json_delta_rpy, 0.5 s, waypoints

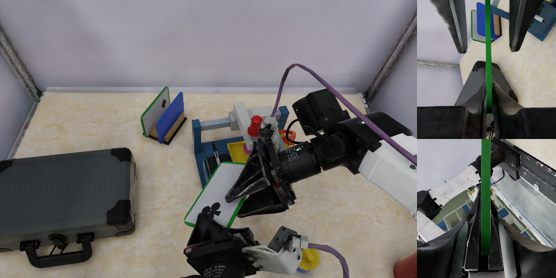R 222 -56 265, -13 87 -48, -26 -49 -83, 36. L 198 -3 241, 96 -8 -26, -27 -48 -83, 4. Camera 8 5 719, 61 -2 -79, -1 -100 2

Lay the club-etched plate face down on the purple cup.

{"right": {"position": {"x": 2.5, "y": 1.2, "z": -3.3}, "rotation": {"roll": -1.1, "pitch": -0.9, "yaw": -1.7}, "grip": 0.42}, "left": {"position": {"x": 0.1, "y": 0.3, "z": 0.4}, "rotation": {"roll": 0.1, "pitch": -0.2, "yaw": 0.3}, "grip": 0.00}}
